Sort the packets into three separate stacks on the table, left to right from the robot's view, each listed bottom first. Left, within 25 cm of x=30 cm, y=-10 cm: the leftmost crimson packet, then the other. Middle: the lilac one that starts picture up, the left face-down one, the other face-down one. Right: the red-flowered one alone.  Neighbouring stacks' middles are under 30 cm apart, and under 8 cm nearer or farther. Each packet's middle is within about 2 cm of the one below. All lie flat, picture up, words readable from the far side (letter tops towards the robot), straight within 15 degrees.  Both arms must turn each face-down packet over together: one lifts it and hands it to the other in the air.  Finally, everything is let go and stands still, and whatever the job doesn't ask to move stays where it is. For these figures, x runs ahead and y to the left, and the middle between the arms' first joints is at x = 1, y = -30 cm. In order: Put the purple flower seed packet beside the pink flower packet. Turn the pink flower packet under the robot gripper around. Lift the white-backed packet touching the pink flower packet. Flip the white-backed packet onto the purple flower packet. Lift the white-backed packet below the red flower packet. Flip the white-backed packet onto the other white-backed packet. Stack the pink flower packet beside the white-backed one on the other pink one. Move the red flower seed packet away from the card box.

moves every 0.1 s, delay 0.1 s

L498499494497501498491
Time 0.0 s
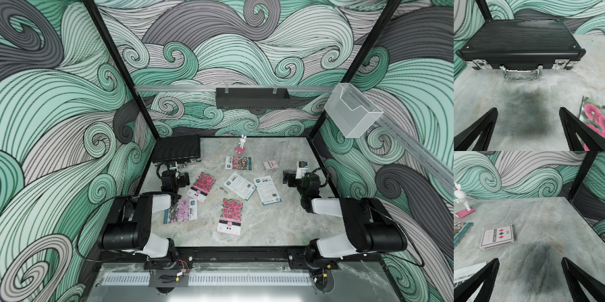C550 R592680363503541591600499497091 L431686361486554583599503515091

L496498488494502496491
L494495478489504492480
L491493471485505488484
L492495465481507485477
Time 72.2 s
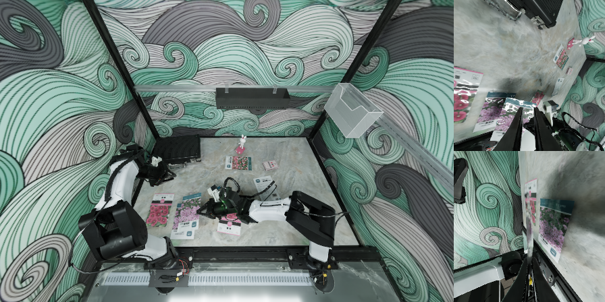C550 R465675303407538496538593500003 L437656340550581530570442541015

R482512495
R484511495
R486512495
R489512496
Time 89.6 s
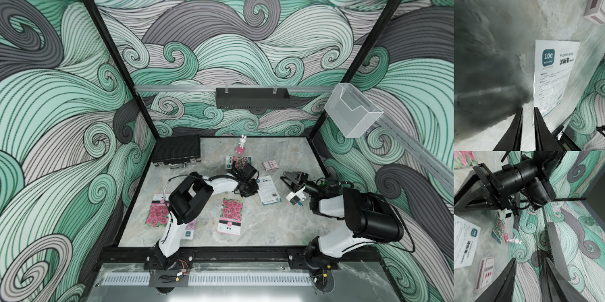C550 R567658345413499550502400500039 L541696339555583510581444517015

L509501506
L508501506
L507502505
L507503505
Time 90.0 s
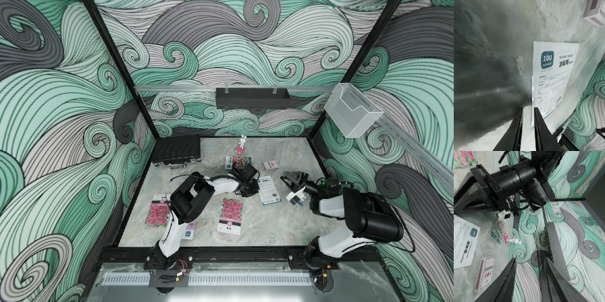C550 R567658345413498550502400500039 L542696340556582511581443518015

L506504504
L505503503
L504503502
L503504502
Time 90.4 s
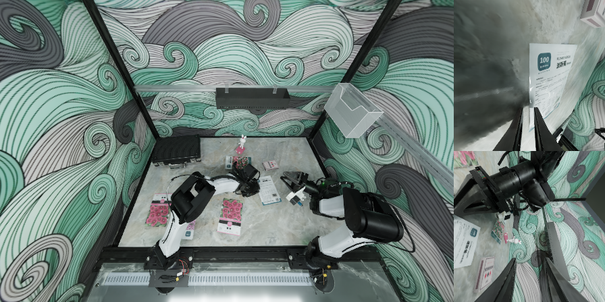C550 R567658345413498550502400500039 L543696340556582512580442517015

L503504502
L502503501
L501503500
L499503499
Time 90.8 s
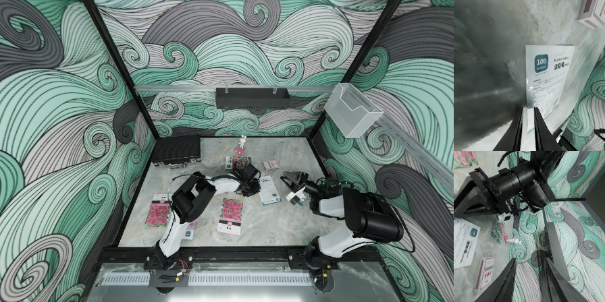C550 R567658345413498550502400500039 L544696341557581512580442517015

L499503499
L499503499
L498503499
L498503499
L498503498
L498503498
L498503498
L499502499
L501500499
L503500500
L505500500
L506499500
L507500500
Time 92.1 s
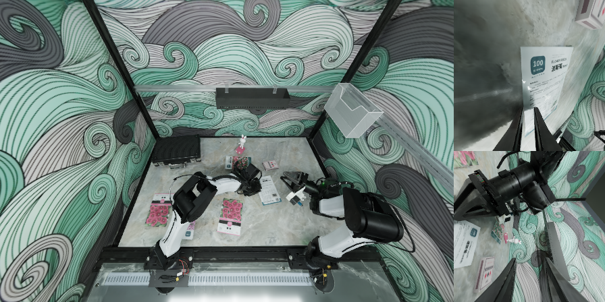C550 R567658345413498550502400500039 L546696342557581513580442517015

L505501499
L504503499
L501503498
L500503497
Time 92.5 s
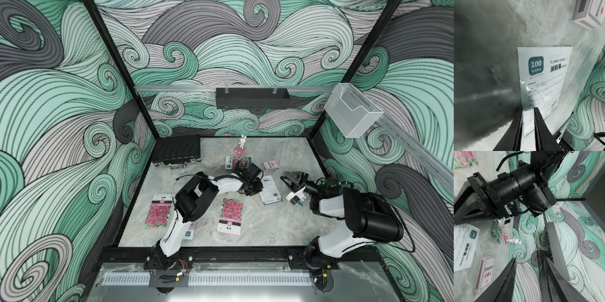C550 R567658345413498550502400500039 L548696342557581513580442517015

L499503497499500501495
L499503497499500501495
L499502497499501501494
L499501497499501501495
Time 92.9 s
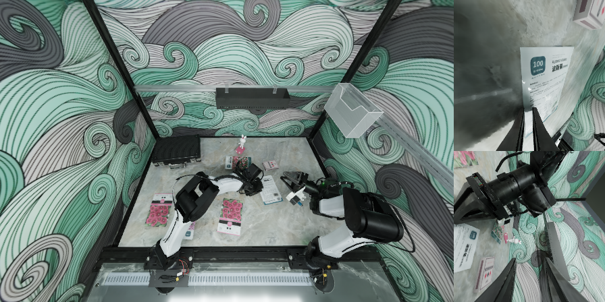C550 R567658345413498550502400500039 L548697342556581514580442517010

L499501497499501501495
L500500498
L500500498
L500499498
L500499498499500500506
hold
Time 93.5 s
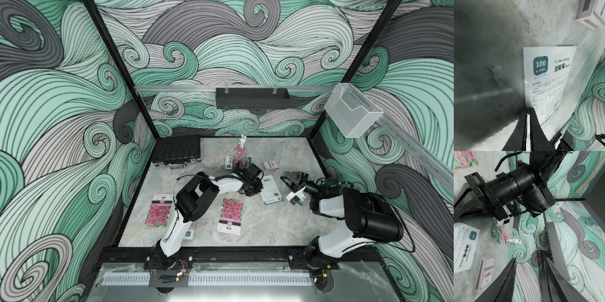C550 R567658345413498550502400500039 L548697342556582513580443517003

L500495499
L500490499
L500486499
L500482500
L500478501
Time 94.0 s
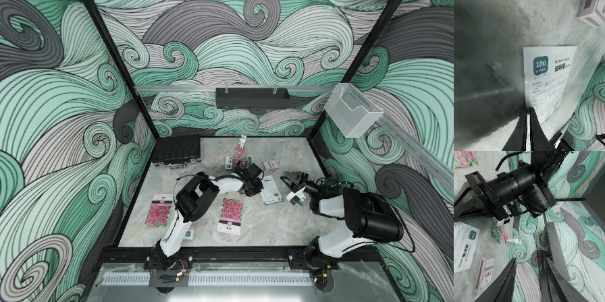C550 R567658345413498550502400500039 L547697342555583512581444518003

L501474502
L501475503
L502476504503500497500
L502476505503500496500
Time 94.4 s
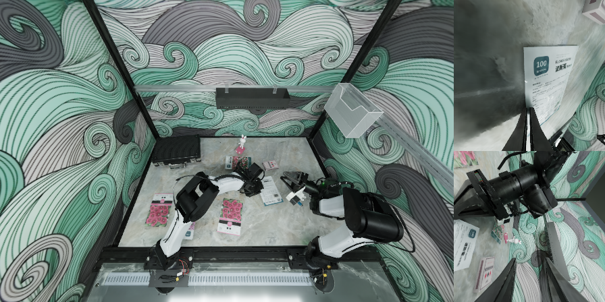C550 R567658345413498550502400500039 L547696341553584510582446519003

L503476505504500496500
L503476506504500496500
L503476506504500495500
L503477506504500495500
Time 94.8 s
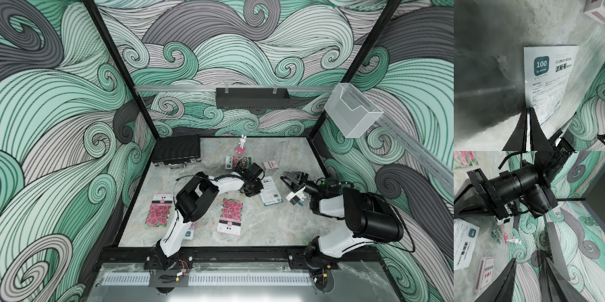C550 R567658345413498550502400500039 L546696340552585509583447519003

L505479507504499495500
L505484507504499496500
L503492506502499497500
L503497505
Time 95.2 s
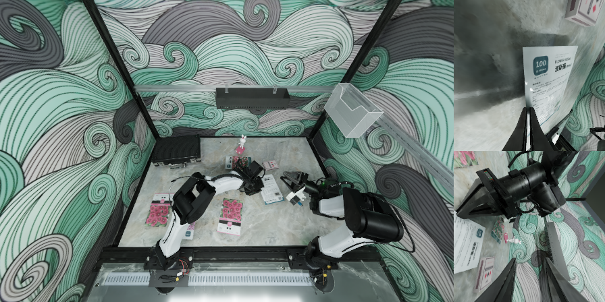C550 R567658345413498550502400500039 L547691340554583511581445518003

L503499504
L503499503
L502500502
L501500502
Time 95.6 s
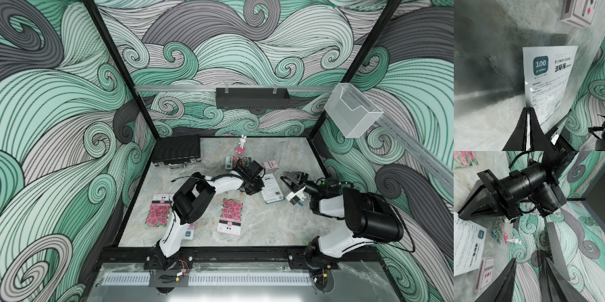C550 R567658345413498550502400500039 L547691341555583512581444517003

hold
hold
hold
L500503499
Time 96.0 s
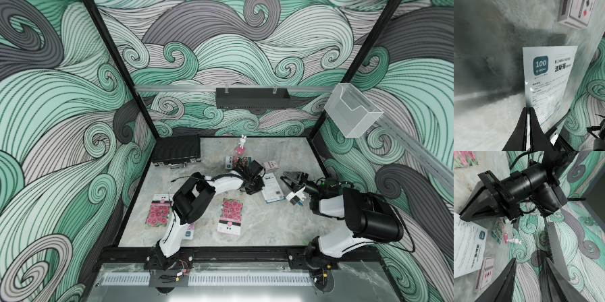C550 R567658345413498550502400500039 L548690341556582513580443517003

L500503499
L493494499500502500500
L486486499500504500500
L477475499500507500500
L468465499500509501500
L468467498500509501500
L468468495499511502500
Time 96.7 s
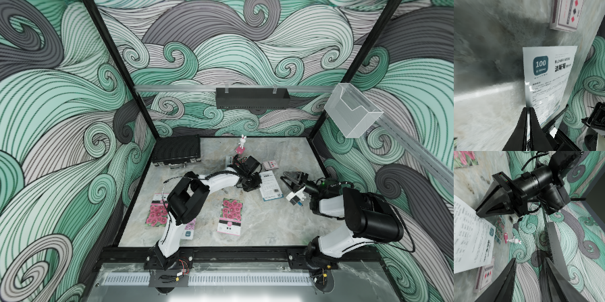C550 R567658345413498550502400500039 L543683343557581511580442514003

L468470492499512502500
L468470491498513502500
R492496497500497500500 L464468492499513502500
R483492493500494499500 L463466492499514502500
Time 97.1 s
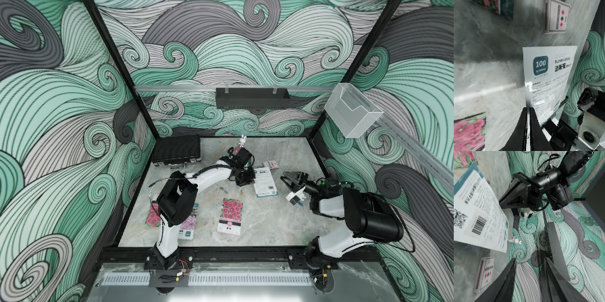C550 R567658345413498550502400500039 L535674344558581506581442507003

R478490491500493499500 L463469490499514502500
R468488488501490499500 L462472488498514501500
R463491487501488499500 L460476487497515501500
R459494486500487499500 L459477487497516501500
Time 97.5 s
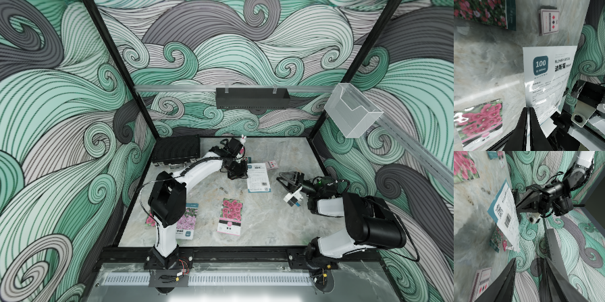C550 R559656341409499541501400500039 L525664345558581502581442498003

R472494492501492499500 L470483487497513501500
R473496495503493500500 L470487485497513501500
R470500497504493501500 L467489484497514501500
R464502496504492501500 L465488485497515500500
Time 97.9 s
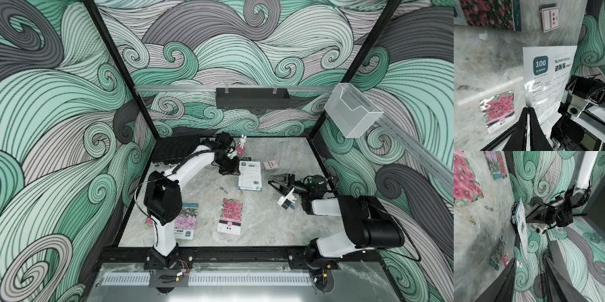C550 R548657337405500530501400503039 L515659346557582495581443490003

R463499502504494502500 L463490489498514500500
R467492508505498502500 L466495488498514500500
R477489511505501502500 L478499485496512500500
R480489511504502501500 L488501485496509500500
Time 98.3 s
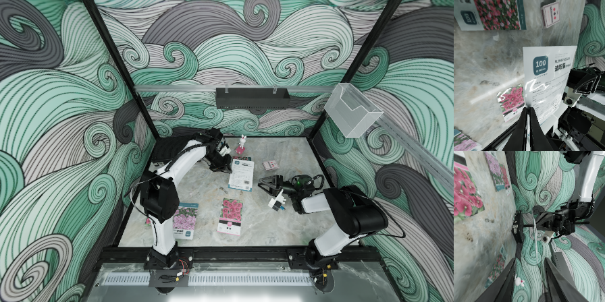C550 R536660336402500522501400503039 L505656346556582491580443481003

R482491512503503501500 L495501487496506500500
R480492511502502501500 L498503489495504500500
R486495510 L498503490495503500500
R489497509 L498503491495502500500
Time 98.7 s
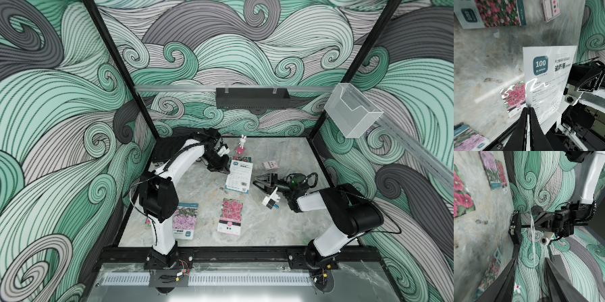C550 R531658338403499523501400501039 L503655345556582489579443477003

R490496508 L499503493496502500500
R488495507 L499504496497501500500
R488495507 L499504498
R488496507 L500504500
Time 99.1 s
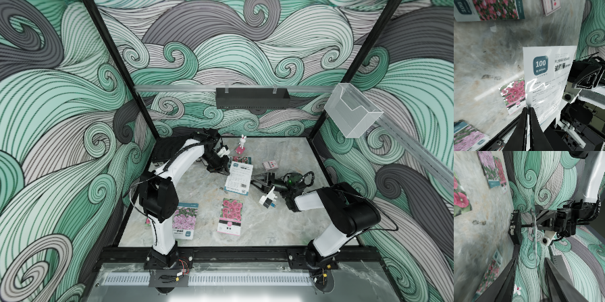C550 R528658339403499524501400501039 L503655343556582486579442477003

R488496507 L499504500
R490496507 L499503501
R493495506 L499502500
R495496505
